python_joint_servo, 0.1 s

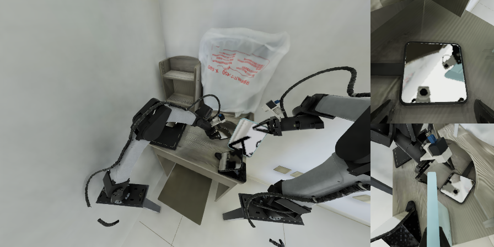R joints -26 94 69 -75 -56 -78, 290 -298 176, 28 79 -55, 78 -52 -35, 10. L joints -44 138 98 -9 25 19, 377 -147 27, 13 -72 -68, -96 -27 10, 92. Camera -75 4 564, 69 8 -72, 8 -100 -3
right.servo_j([-0.457, 1.636, 1.197, -1.314, -0.978, -1.353])
right.gripper.move(0.010)
left.servo_j([-0.765, 2.401, 1.705, -0.164, 0.444, 0.325])
left.gripper.move(0.092)

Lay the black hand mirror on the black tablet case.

right.gripper.move(0.000)
left.servo_j([-0.775, 2.469, 1.736, -0.097, 0.429, 0.308])
left.gripper.move(0.093)
